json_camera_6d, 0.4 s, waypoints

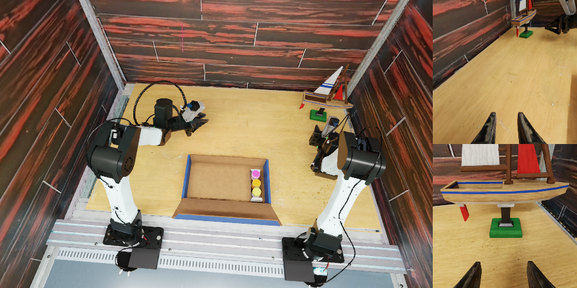R 462 -67 1020, 24 -68 69, 97 22 -12, 49. L -49 -104 953, 85 -22 49, 42 83 -36, 23. Camera 883, 1 -55 -84
{"right": {"position": [0.462, -0.067, 1.020], "rotation": [0.067, -0.701, -0.710, 0.968, 0.217, -0.123], "gripper": 0.049}, "left": {"position": [-0.049, -0.104, 0.953], "rotation": [0.325, -0.512, -0.795, 0.421, 0.831, -0.363], "gripper": 0.023}}

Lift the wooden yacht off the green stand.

{"right": {"position": [0.462, -0.067, 1.020], "rotation": [0.068, -0.702, -0.709, 0.968, 0.217, -0.123], "gripper": 0.049}, "left": {"position": [-0.070, -0.158, 0.946], "rotation": [0.140, -0.162, -0.977, 0.243, 0.962, -0.125], "gripper": 0.018}}
